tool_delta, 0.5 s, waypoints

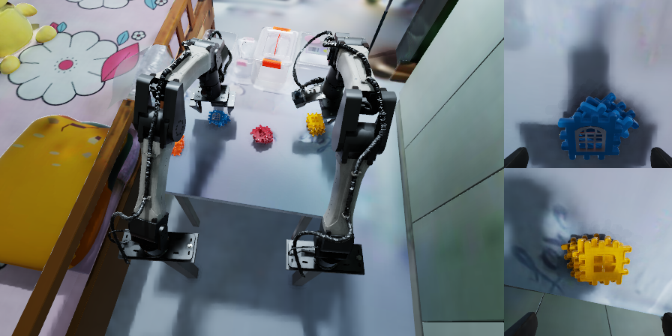R 230 732 590, -2 100 6, -13 -6 99, 94. L -120 779 623, 1 100 1, 100 -1 -7, 94. Camera 828, 0 89 46, 100 0 0

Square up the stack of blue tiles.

R502499525507499488500 L496499502500497500500
